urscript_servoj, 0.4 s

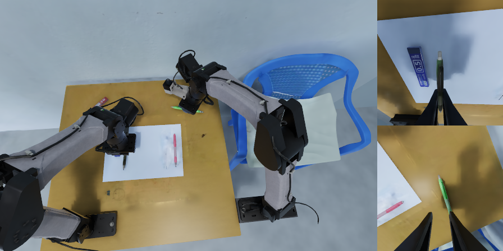R joints 30 123 101 -55 -5 -28, 391 -60 65, 12 19 -97, 85 -52 0, 33. L joints -29 99 62 -57 1 -25, 240 182 34, -8 5 -100, -7 -100 -5, 9. Camera 59 -4 729, 36 -8 -93, -9 -99 5
servoj([0.5272, 2.1476, 1.7555, -0.9643, -0.0952, -0.4879]) # right
rq_move(163) # right
servoj([-0.5054, 1.7355, 1.0791, -0.9944, 0.0098, -0.4375]) # left
rq_move(229) # left

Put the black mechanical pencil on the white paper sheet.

servoj([0.4648, 2.2508, 1.8260, -0.9652, -0.1911, -0.8287]) # right
rq_move(162) # right
servoj([-0.5094, 1.6908, 1.0628, -0.9459, 0.0128, -0.4641]) # left
rq_move(255) # left
